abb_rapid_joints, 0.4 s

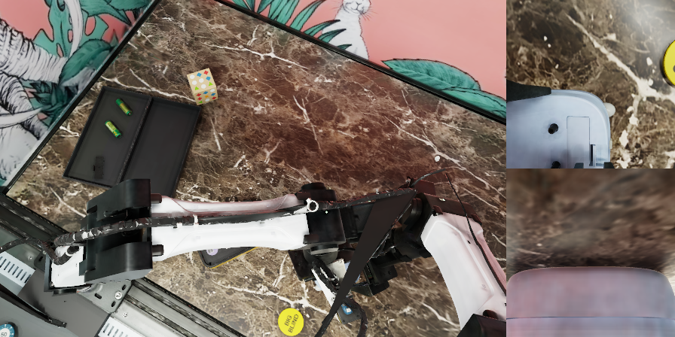R joints 14 118 77 -69 -30 53, 260 -146 39, -42 41 -81, -70 -71 0, 88. L joints -54 128 106 -59 19 77, 224 -112 79, -19 -32 -93, -73 67 -8, 13. Camera 134 -11 753, 29 15 -94, 47 -88 0
T_ROB_R: MoveAbsJ [13.8,118.4,76.6,-68.9,-30.2,53.4], vmax, fine, tool0;
T_ROB_R: g_MoveTo 88.2;
T_ROB_L: MoveAbsJ [-54.4,127.6,106.1,-58.7,19.5,76.8], vmax, fine, tool0;
T_ROB_L: g_MoveTo 12.7;

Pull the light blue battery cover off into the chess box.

T_ROB_R: g_MoveTo 47.1;
T_ROB_L: MoveAbsJ [-54.4,129.5,104.7,-56.2,19.5,77.3], vmax, fine, tool0;
T_ROB_L: g_MoveTo 12.4;
